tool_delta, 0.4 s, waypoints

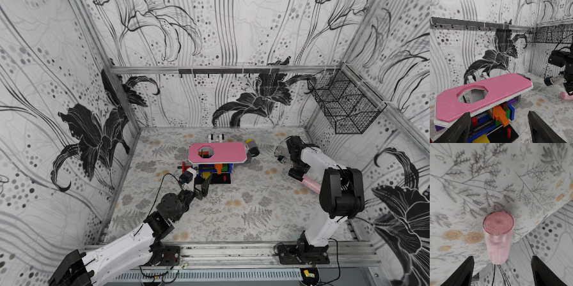R 437 808 473, 46 89 9, 60 -38 71, 68. L -54 636 372, 52 -6 85, 85 0 -52, 64. Camera 895, 0 77 64, 100 1 0

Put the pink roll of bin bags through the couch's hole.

R488496520502493498501 L500500500500500500501
